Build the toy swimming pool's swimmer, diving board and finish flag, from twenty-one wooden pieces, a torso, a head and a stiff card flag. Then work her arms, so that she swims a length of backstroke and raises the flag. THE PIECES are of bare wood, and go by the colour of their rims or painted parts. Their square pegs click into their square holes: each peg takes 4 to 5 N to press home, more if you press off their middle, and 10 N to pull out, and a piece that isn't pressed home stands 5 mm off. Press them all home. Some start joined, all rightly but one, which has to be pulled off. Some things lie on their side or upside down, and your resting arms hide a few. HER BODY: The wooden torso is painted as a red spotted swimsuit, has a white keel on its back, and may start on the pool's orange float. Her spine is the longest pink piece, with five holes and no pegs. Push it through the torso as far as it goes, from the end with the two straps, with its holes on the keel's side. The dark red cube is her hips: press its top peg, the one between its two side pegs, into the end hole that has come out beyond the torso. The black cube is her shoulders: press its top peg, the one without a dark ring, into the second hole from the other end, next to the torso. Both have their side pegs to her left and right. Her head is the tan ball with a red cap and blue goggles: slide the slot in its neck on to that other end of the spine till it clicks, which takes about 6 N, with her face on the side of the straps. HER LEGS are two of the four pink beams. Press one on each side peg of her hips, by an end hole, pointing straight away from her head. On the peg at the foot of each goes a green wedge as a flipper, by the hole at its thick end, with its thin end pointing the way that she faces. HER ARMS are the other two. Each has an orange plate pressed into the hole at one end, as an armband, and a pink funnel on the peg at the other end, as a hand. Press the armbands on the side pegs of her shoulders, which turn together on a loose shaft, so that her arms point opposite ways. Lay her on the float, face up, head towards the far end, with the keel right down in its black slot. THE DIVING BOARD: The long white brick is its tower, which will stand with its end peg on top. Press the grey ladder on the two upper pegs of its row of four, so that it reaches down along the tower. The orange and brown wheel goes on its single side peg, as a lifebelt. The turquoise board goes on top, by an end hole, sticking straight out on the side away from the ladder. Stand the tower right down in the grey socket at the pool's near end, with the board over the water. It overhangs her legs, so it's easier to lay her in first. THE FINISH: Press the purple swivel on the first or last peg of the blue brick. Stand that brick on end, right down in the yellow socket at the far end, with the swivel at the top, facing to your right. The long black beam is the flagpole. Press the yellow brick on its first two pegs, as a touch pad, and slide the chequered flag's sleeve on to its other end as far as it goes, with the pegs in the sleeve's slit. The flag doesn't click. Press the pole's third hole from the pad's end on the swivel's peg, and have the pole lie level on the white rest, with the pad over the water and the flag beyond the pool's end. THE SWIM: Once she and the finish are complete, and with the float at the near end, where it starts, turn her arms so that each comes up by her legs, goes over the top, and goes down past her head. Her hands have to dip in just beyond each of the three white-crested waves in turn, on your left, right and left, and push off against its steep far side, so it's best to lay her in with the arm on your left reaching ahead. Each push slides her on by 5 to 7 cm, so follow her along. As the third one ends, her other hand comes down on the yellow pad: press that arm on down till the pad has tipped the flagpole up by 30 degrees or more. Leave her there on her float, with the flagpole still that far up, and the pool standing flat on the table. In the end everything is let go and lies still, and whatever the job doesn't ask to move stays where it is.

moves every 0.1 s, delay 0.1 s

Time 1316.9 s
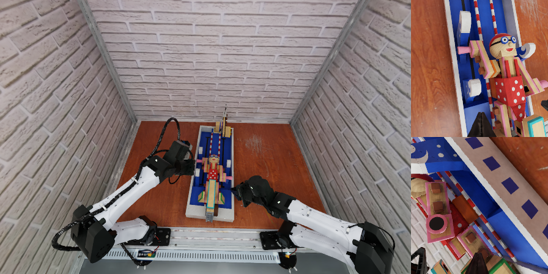C551 R528698327439562550524574438000 L484678345536583542593467485000

R497489509510504506500 L489504508497478502500
R497490508509504506500 L491504509498481503500
R497490508508504506500 L492502509499484503500
R497490507508503506500 L494501510500487503500
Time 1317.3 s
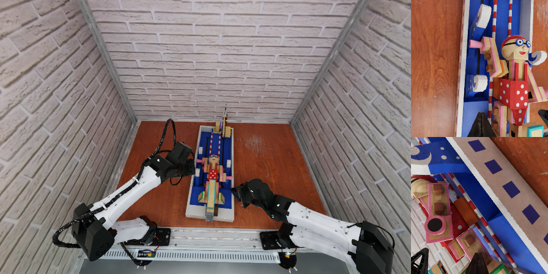C551 R528699327440559554522577441000 L482679344529586541594467502000

R498490507507503506500 L494500510502489502500
R498489506507503505500 L494501510502491503500
R497489506507502505500 L495501510503492503500
R497490506507502505500 L495501510503492503500
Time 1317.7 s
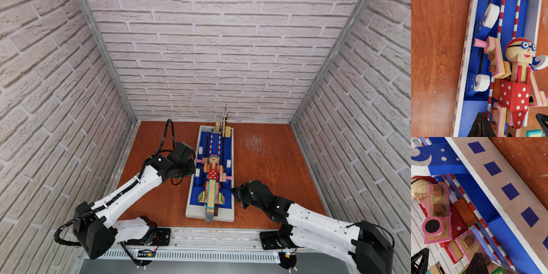C551 R528699327440558556522579442000 L482680344527587541594467508000

R498490506506502505500 L496500510503493503500
R498490506506502505500 L495501510503494503500
R497489506505502505500 L495500511503495504500
R497489506505502505500 L495500511504496504500
